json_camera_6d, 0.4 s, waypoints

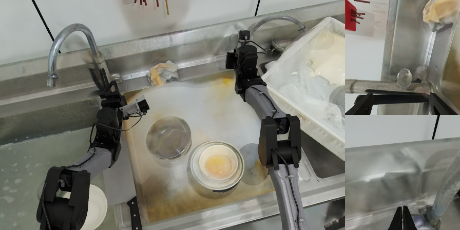R 248 -252 1124, 3 -68 73, 100 1 -3, 3. L -189 -82 1029, 2 -82 57, 19 56 80, 80. Camera 988, -2 -54 -84
{"right": {"position": [0.248, -0.252, 1.124], "rotation": [-0.017, -0.730, -0.683, 0.999, 0.007, -0.033], "gripper": 0.003}, "left": {"position": [-0.189, -0.082, 1.029], "rotation": [0.981, -0.097, -0.168, 0.193, 0.564, 0.803], "gripper": 0.080}}

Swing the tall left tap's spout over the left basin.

{"right": {"position": [0.249, -0.239, 1.143], "rotation": [-0.015, -0.754, -0.657, 0.999, 0.008, -0.032], "gripper": 0.004}, "left": {"position": [-0.189, -0.080, 1.033], "rotation": [0.981, -0.098, -0.165, 0.191, 0.574, 0.796], "gripper": 0.080}}
